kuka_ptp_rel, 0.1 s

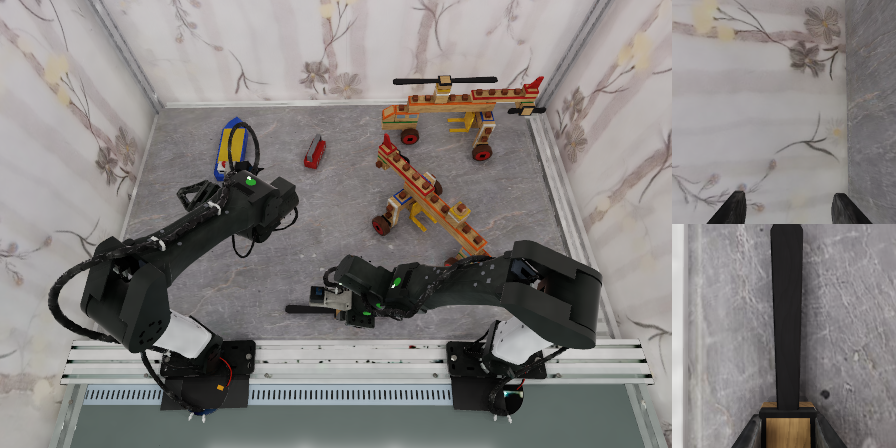R joints 70 92 39 -9 -10 -18, 105 20 17, 2 50 -87, 100 -4 1, 30. L joints -36 88 64 -84 -73 -24, 270 317 228, 46 85 -26, -3 -27 -96, 49. Camera -127 9 879, 47 2 -88, 1 -100 -2

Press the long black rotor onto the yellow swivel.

R: PTP_REL {A1 0.04, A2 -0.45, A3 0.30, A4 -0.71, A5 0.02, A6 0.03}
R: GRIP(0.0)
L: PTP_REL {A1 0.94, A2 0.29, A3 0.25, A4 -0.50, A5 0.06, A6 -0.56}
L: GRIP(49.2)
